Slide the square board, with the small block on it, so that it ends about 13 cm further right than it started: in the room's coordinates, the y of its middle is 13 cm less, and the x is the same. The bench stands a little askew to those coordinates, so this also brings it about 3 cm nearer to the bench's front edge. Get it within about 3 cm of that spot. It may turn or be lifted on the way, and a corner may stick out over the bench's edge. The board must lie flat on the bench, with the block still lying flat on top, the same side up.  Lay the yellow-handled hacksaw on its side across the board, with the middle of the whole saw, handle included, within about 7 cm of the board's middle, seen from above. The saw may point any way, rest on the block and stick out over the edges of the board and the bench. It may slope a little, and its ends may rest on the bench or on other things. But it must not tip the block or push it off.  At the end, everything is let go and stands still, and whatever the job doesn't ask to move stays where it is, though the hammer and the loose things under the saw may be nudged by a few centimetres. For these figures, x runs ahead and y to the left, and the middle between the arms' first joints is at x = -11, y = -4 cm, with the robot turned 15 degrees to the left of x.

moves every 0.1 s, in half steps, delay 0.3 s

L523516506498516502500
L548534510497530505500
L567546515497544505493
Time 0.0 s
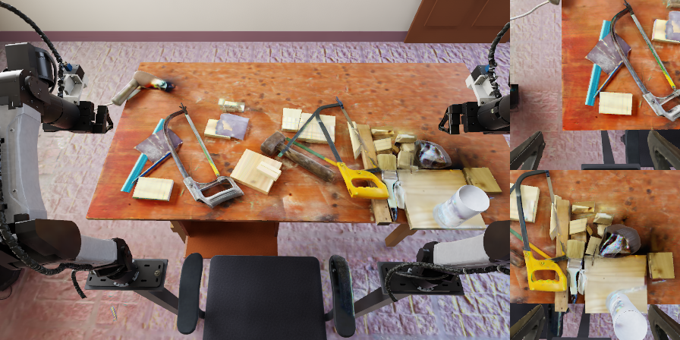C557 R624638369500589545600501500093 L398640374499589546600501499093

L572542521501550506493
L571536525505550505492
L575534526505552505500
L577538526505554503494
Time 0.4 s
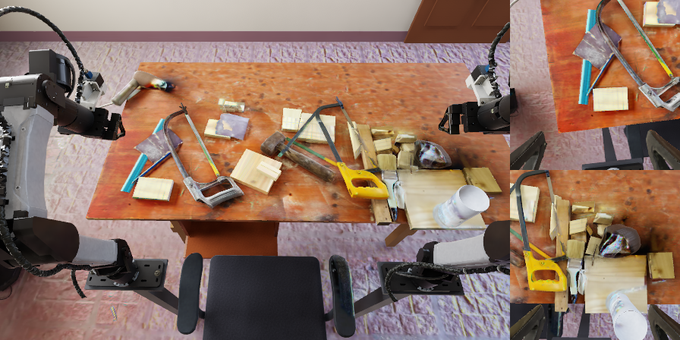C557 R624638369500589545600501500093 L407648375505592540598502482087

L577540528503554504500
L577544528500554502494
L580544530500556502500
L581546527500556502494
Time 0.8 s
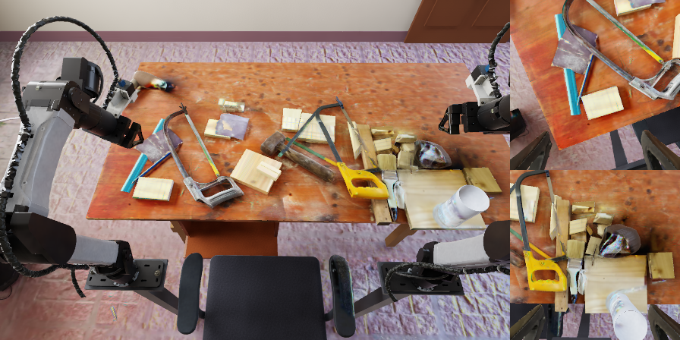C557 R624638369500589545600501500093 L418655378512592536590505458080

L583546525500556502500
L583546523500556500494
L580546521500556500500
L580546519500556500494
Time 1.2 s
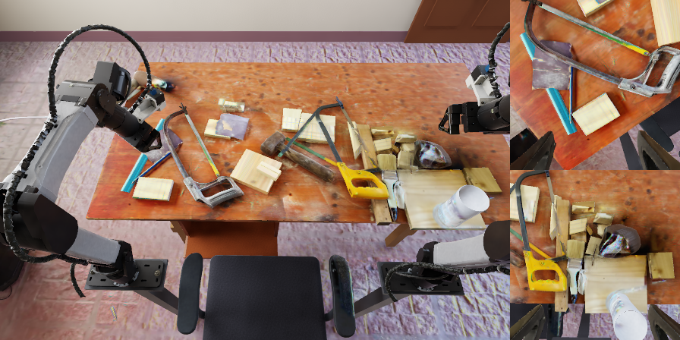C557 R624638369500589545600501500093 L431664382519594528573506432072

L582548519498556500500
L584548519498556500494
L584544519498556500500
L585536523502556498494
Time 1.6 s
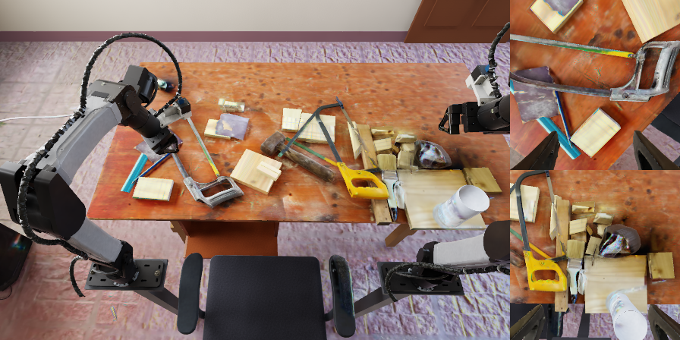C557 R624638369500589545600501500093 L442672385522595521556505417066

L585532523501556496500
L584534521499556496494
L584536519498556498500
L562522510499542496500
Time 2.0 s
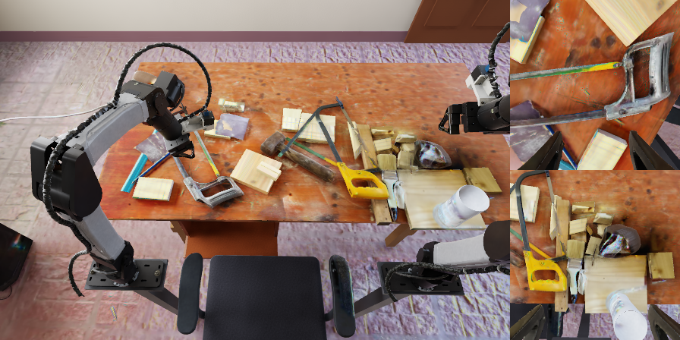C557 R624638369500589545600501500093 L454681388524597511532503405058

L556520505497538496500
L549518502495536497500
L552520508495536497500
L540518496493528497500
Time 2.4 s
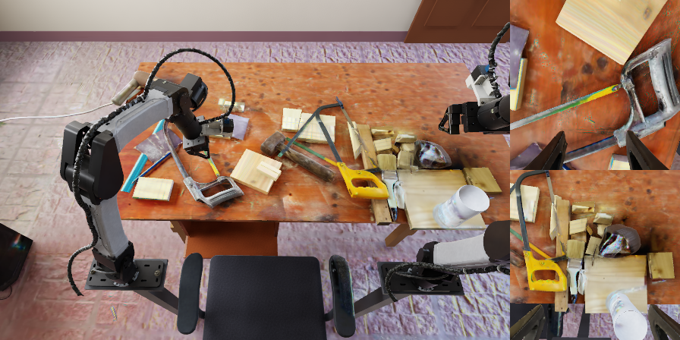C557 R624638369500589545600501500093 L464688391524597505510503401055

L533514491491524497492
L529508491491522497492
L532510495493522497500
L529514489491520497500
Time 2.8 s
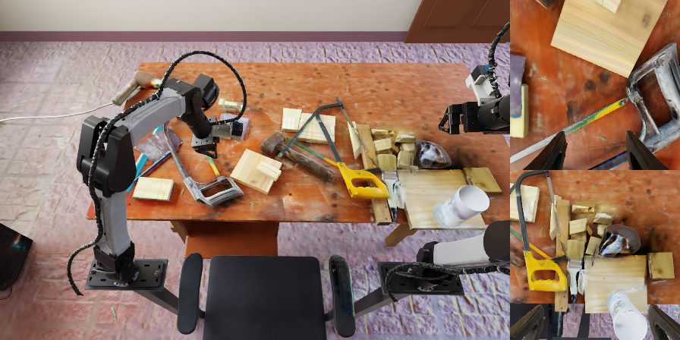C557 R624638369500589545600501500093 L470691393524597502497503400051

L524512486492518499500
L525508490491516497500
L525508490491516497500
L525510490491516497500
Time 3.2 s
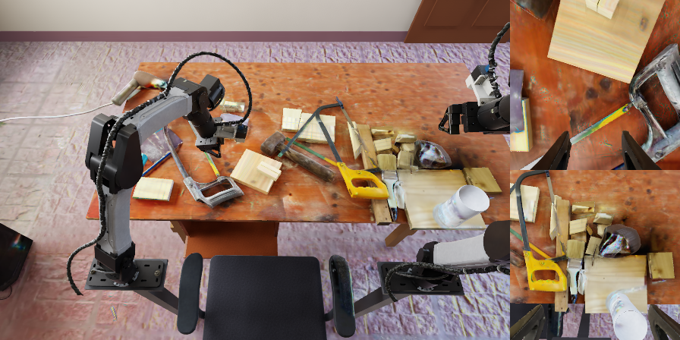C557 R624638369500589545600501500093 L473693394523597500488503401047

L518508487491512497500
L514504486491508497500
L510500484491506497500
L510500486491504497500
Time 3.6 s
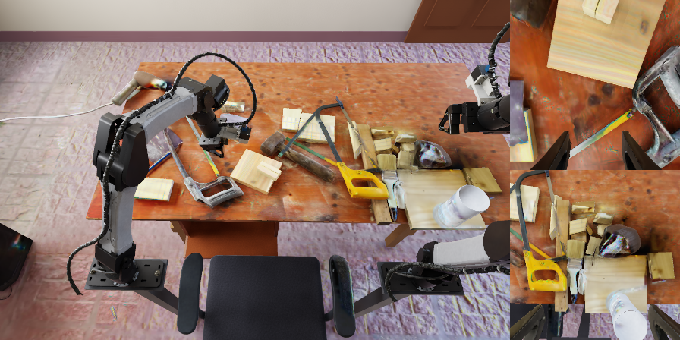C557 R624638369500589545600501500093 L476694395523597498483502401047

L510500486491504497500
L510500486491504497500
L510500486491504497500
L510502486491504497500
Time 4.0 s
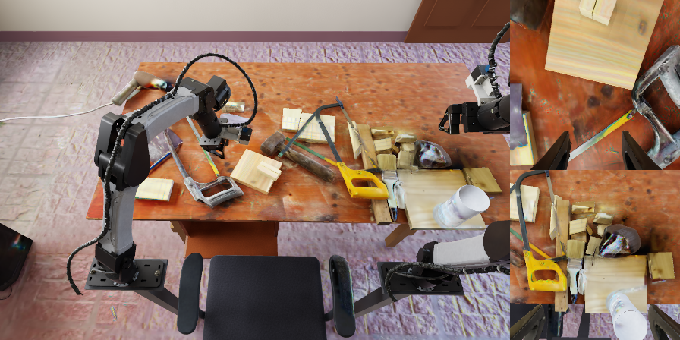C557 R624638369500589545600501500093 L476694395523597498482502402047

L510502486491504497500
L510502486491504497500
L510502486491504497500
L510502486491504497500
L510502486493504497500
L518524487495516507500
L525546490501526518500
L527564492504534528500
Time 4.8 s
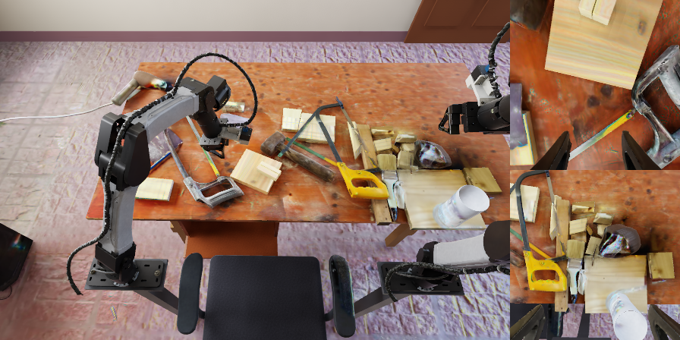C557 R624638369500589545600501500093 L476694395523597497482502402047

L519574493508536535500
L504560497506524527500
L494548503505514517500
R479518509498498500500 L489536506504506510500
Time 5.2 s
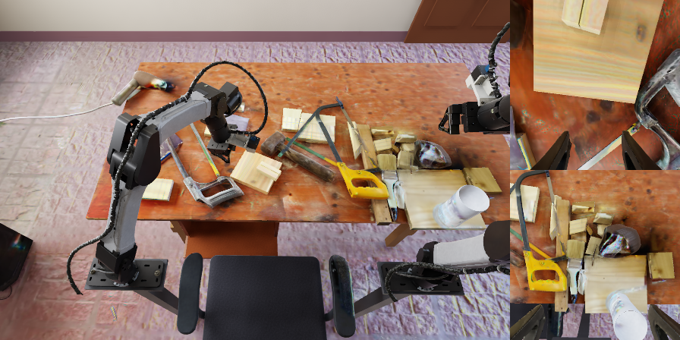C557 R624638369500589545600501500093 L482703393513599496468500405047

R457538519494494499500 L489536506503502506500
R443548525492494499500 L488540502
R442550530494496499500 L496534499
R447550535494500499500 L503526495
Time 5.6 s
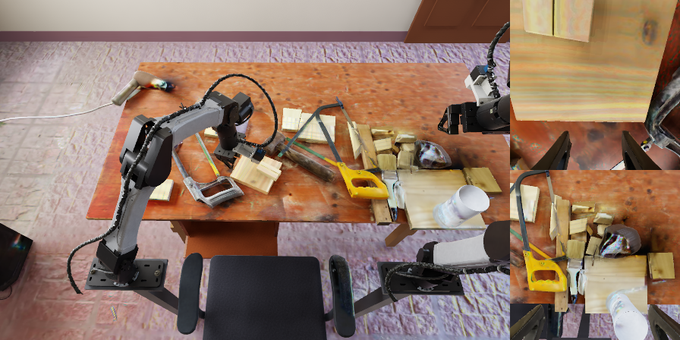C557 R622641370499590544600500502093 L483708393507600498462501407047

R449550535494500499500 L505524493497498505500
R447550535494500499500 L507524493497496505500
R445550535496500499500 L513524490497496505500
R447548533496500499500 L516524487497496505500
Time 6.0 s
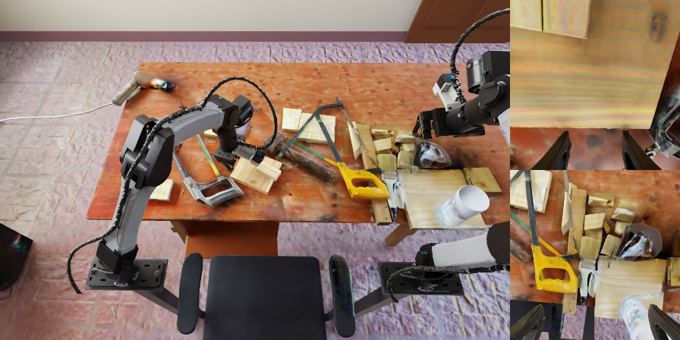C557 R611650374496592538600501508093 L483710393507600498462501407047

R445550533494500499495 L528524483496494503500
R445552535494500499495 L537524480496494503500
R447552533494500499500 L541524477496492501500
R444554531494500499500 L545526475494492501500
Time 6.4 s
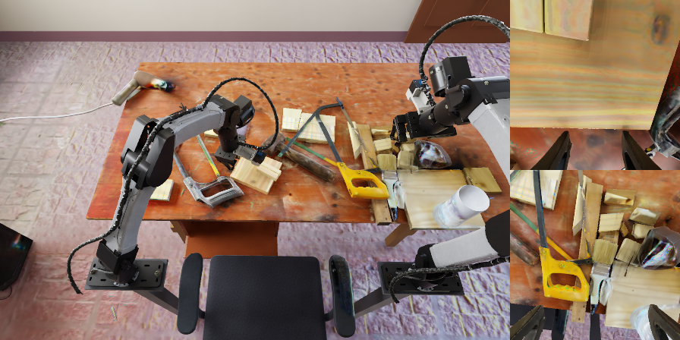C557 R601658379495594534599501512092 L483710393505600499464501407047

R442554532494500499500 L544526473492490499500
R444552529494498499500 L544526473492490499500
R442554530494498499500 L546526472492494499500
R442554532494498499500 L552526471492496499500
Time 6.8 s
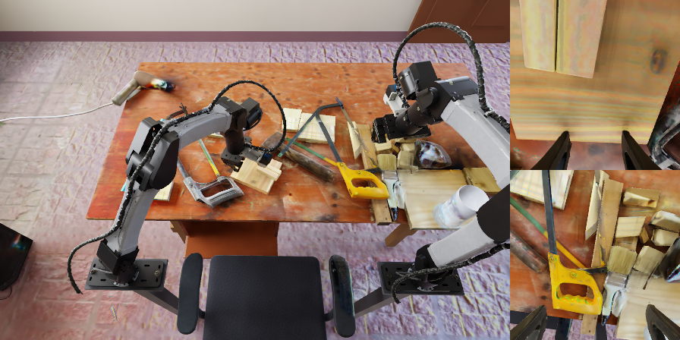C557 R591666384495595530599501515089 L488709391505600501465502406047

R442550532494498499500 L552526471492498499500
R441548534494496499495 L554526471492502499500
R437542539496496499495 L556526471492506499500
R439536538498496500500 L556528473492508499500
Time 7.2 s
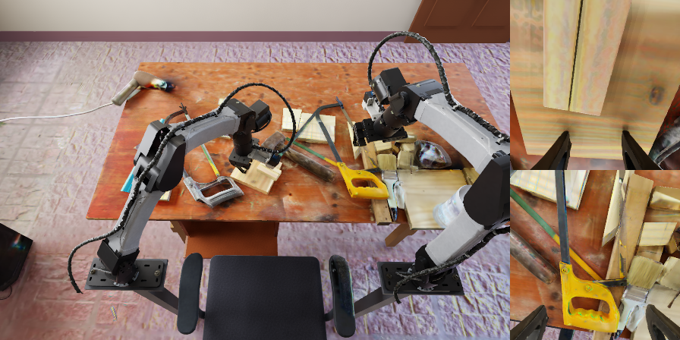C557 R582677387494597523598501519089 L495709389505600502466503406047

R457520525 L558528472492510499500
R480506513 L556528473492510499500
R493492507 L550528472492510499500
R495490507 L534528474492506501500
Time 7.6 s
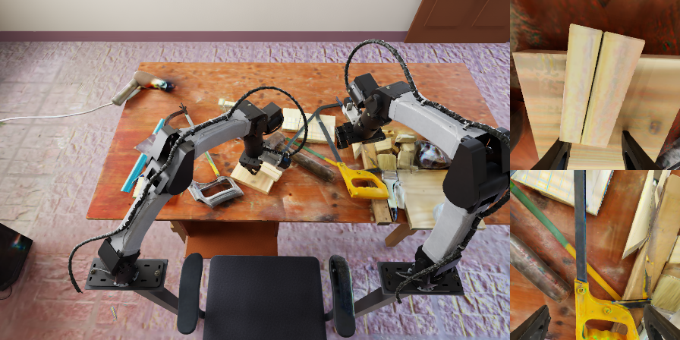C557 R573685392494598519597501523085 L504709388506600503461505408047

R495490507 L528528475490506502500
R497490507 L525528478490506502500
R495490507 L525528478490506502500
R497490505 L524528476492506501500
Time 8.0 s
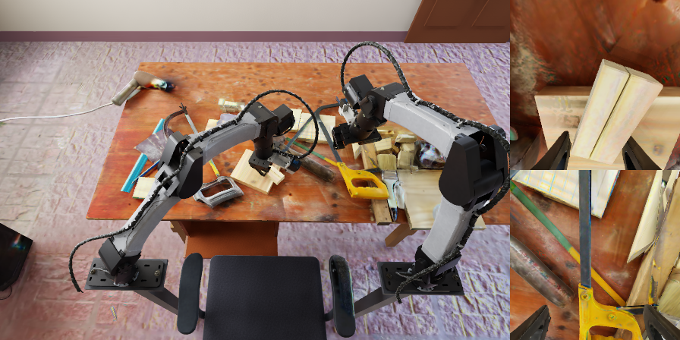C557 R572685392494598519598501522085 L510709387507600503458506409047

R497490505 L524528476492506501500
R497490505 L524528476492506501500
R497492505 L522528476492506503500
R497490505 L517530477492506503500
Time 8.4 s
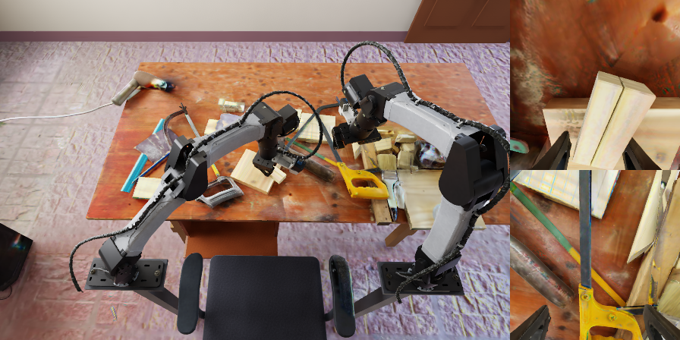C557 R572685392494598520598501522085 L513709386507600503457506410047

R497492505 L509530478490504504500
R497490505 L505530481490504504500
R497490505 L503530481490502504500
R497490505 L503530481490502504500
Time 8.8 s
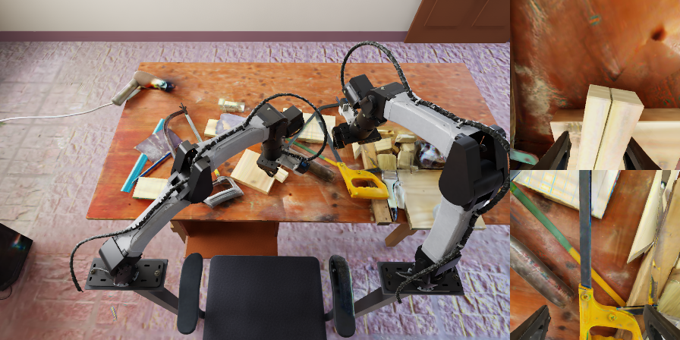C557 R572685392494598520598501522085 L516709386508600503455506411047

R497490505 L503530481490502504500
R497492505 L503530481490502504500
R498494502 L503530481490502504500
L503530481490502504500
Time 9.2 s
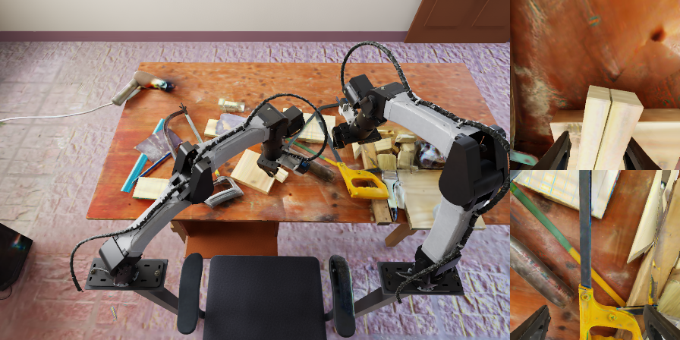C557 R572685393494598520598502522085 L516709386508600503455506411047

L503530481492502503500
L503530481492502501500
L503530481492502503500
L503530481490502504500
